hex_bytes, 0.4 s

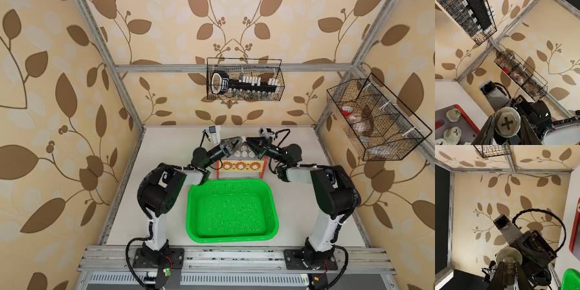R 126 607 518, -91 -24 34, -22 97 10, 11. L 85 600 521, 85 -32 42, 9 -70 -71, 30. Camera 875, -1 77 63, 100 1 0

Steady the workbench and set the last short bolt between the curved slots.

800800800800800800A368037FE8087F2812808FFF
